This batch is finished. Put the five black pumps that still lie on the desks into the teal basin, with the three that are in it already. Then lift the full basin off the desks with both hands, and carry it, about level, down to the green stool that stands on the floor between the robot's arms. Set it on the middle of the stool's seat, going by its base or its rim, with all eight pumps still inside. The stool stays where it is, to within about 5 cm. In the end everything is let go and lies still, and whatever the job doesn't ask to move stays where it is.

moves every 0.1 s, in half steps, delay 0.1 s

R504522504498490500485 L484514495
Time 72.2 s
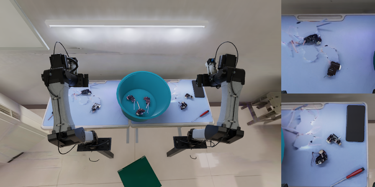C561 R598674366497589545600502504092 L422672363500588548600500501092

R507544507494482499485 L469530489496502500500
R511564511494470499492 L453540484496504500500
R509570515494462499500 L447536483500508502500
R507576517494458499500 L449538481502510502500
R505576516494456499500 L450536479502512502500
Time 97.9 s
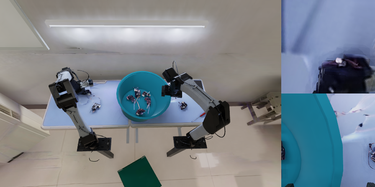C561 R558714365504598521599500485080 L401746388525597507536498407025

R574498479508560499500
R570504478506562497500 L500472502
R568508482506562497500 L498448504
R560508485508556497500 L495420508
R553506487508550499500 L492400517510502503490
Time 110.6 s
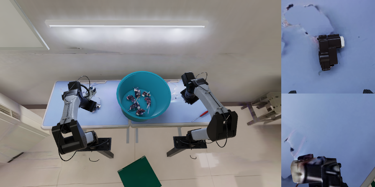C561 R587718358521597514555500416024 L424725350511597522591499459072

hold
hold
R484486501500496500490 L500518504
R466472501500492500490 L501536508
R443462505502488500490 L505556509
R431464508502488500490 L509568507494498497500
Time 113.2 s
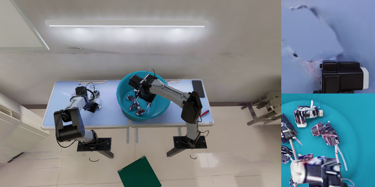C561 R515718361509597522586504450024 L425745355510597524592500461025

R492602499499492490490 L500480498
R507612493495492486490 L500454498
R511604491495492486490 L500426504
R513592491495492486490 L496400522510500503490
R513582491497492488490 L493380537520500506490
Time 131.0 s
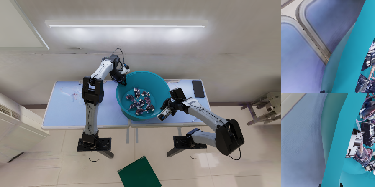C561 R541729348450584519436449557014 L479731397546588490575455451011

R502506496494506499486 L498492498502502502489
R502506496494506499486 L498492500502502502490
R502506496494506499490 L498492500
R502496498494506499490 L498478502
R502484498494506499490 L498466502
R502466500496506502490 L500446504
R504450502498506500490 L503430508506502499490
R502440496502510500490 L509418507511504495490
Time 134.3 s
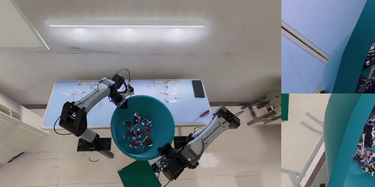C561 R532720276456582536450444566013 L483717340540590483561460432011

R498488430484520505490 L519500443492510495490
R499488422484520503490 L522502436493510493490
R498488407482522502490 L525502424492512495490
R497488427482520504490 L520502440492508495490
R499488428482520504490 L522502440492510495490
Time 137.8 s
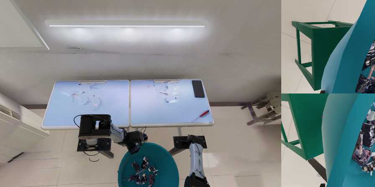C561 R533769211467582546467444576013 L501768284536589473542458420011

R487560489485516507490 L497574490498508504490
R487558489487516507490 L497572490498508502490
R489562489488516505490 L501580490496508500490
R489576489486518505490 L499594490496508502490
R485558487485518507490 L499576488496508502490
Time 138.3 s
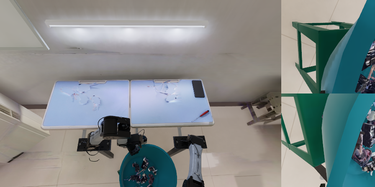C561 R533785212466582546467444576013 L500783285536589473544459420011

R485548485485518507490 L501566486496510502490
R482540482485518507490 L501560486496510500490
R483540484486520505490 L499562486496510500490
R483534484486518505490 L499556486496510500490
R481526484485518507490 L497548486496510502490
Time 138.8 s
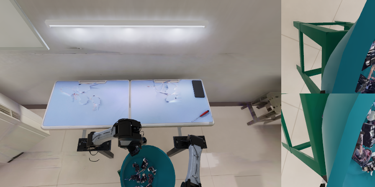C561 R534796212466582546467444576013 L501794285536590474544459420011

R481520484485518507490 L497542486496510502490
R481516486485518507490 L495538486496510500490
R479514486486518505490 L495538486496510500490
R479514486486518505490 L493536485496510500490
R479512486485518507490 L495532486496510500490
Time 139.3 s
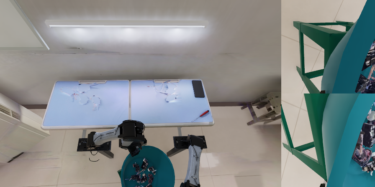C561 R534800212466582546467444576013 L501798285536590473544459420011

R479510486485518507490 L493530487496510500490
R479508486485518507490 L493528487496510500490
R479508488486518505490 L493526487496510500490
R479508488488518505490 L493524489498508500490
R481508490488518505490 L493522489498508500490
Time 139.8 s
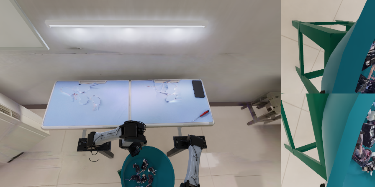C561 R534800211466582545467445577013 L501799284536589472543458420011

R481508490488518505490 L493522489498508500490
R481508492488518505490 L493522491498508500490
R481508492488518505490 L493522491498508500490
R484508495489516505490 L495518493500508500490
R486508499492516503490 L494512497502506500490
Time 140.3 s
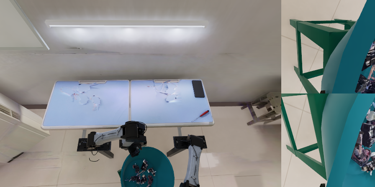C561 R533800210466583544469446578013 L501801283535589469543456421011

R490508503492514503490 L496506500504506500490
R491506505494514503490 L496504500504506500490
R493506505496512504490 L498502500504506500490
R493506505496512504490 L498502500504506500490
R491506505496512504490 L498502500504504500490
R491506505496512504490 L498502500504504500490
R493506505496512504490
R493506505496512504490
R493506505496512504490
R493506505496512504490
R493506505496512504490
R493508505496512504490 L498504500
R493508505496512504490 L498506500
R493508505496512504540 L498508500504504500540
R493508505496512504540 L498508500502504500540
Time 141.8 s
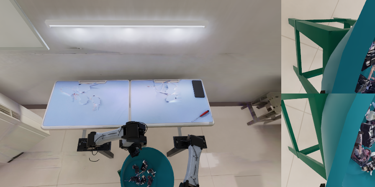C561 R532801209467584543475449582024 L501802283535589471540457419024

R497504506500500498537 L494506501500500502537
R507490493507480495512 L487506507495490506512
R509482485509472493506 L487504507493486507506
R509482485509472493500 L485504507491482509500
R510470483507474493500 L481490508491484509500
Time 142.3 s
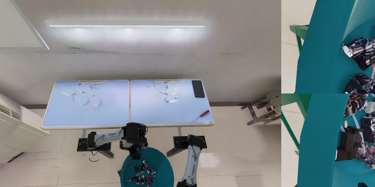C561 R531804211470585544486451586061 L502802282536588471532459415062

R508458479507476493500 L477478510493484509500
R513440471507478495500 L476458516493488507500
R516422459505478494500 L482438520494490501500
R515394441498478496500 L498408524494492495500
R512370433494480497500 L496394520495494493500
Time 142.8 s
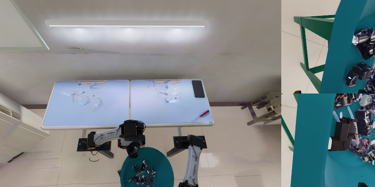C561 R535799213471582549483445582061 L496796285531590471539460417062

R502358436490482499500 L503390512495496491500
R495358443490482499500 L509394507495496491500
R492394459492482497500 L514428503497496492500
R495432469494482497500 L514458501497496492500
R496456478498482496500 L502484500496496498500
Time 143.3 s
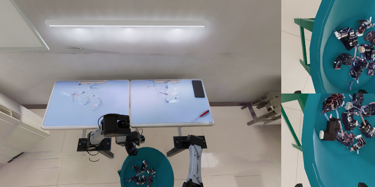C561 R536782207469584546484448584061 L496780287534589471538459417062

R498462482500482496500 L496490500496496502500
R498464482500482496500 L496488500496496500500
R498464482500480496500 L500488500496496500500
R498464480498480496500 L502488500496496498500
R497468484500482496500 L502492502496496500500
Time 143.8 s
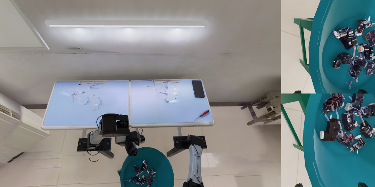C561 R536780205469584544482449584061 L496779287534589471538458417062

R499482492502486496500
R500500504506492497500
R497506506504494498500
R498506504
R498508504
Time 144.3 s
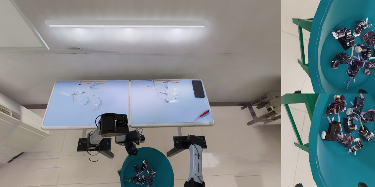C561 R536777204468585543475449582061 L496778287534589470539457419062

R498508504
R500506504
R499506506
R501506506
R502506504
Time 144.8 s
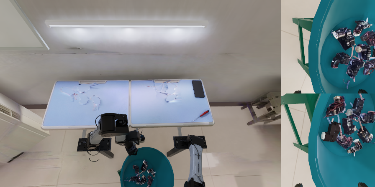C561 R535777204467584543475449582061 L496778287534589470539457419062

R500504502
hold
hold
hold
hold
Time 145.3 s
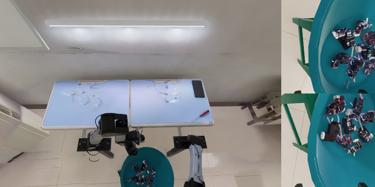C561 R535777204467584543475449582061 L496778287534589470540457419062

hold
hold
hold
hold
hold
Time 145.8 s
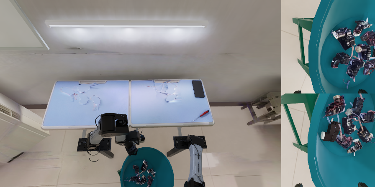C561 R535777204467584543475449582061 L496778287534589470540457419062

hold
hold
hold
hold
hold
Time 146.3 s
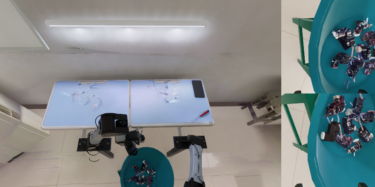C561 R535777204467584543475449582061 L496778287534589470540457419062

done
